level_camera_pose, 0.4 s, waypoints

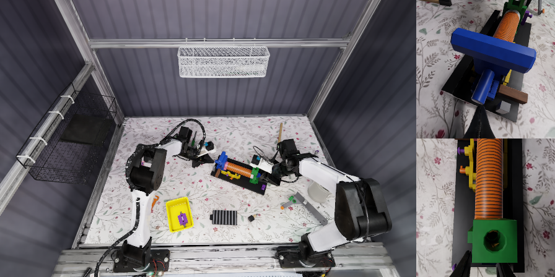R 241 803 435, -45 86 22, 38 -4 92, 31. L 16 826 528, 84 54 -4, -4 -2 -100, 0. Camera 872, 0 78 63, 100 0 0
R560701359455586522538496592031 L504706382584554496496498400000

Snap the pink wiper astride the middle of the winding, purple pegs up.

R562688356455586522539497592032 L490708388576565510519493402000
